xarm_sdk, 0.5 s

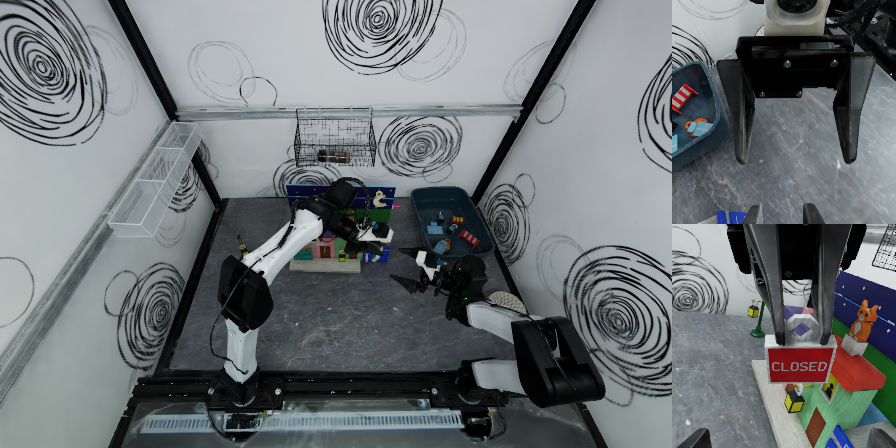R 284 -127 216, 40 92 -2, 89 -38 24, 80. L 304 -71 260, -17 -82 -55, -89 37 -26, 20. Camera -128 55 890, 64 0 -77, -1 -100 0
right.set_servo_cartesian([283.7, -127.0, 215.9, 93.7, -76.2, 152.9])
right.set_gripper_position(760)
left.set_servo_cartesian([304.5, -71.3, 260.5, -154.7, -52.3, -132.9])
left.set_gripper_position(193)

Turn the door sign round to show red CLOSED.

right.set_servo_cartesian([288.8, -127.1, 222.8, 90.3, -74.7, 155.7])
right.set_gripper_position(762)
left.set_servo_cartesian([302.8, -72.3, 266.5, -152.3, -56.1, -138.2])
left.set_gripper_position(0)
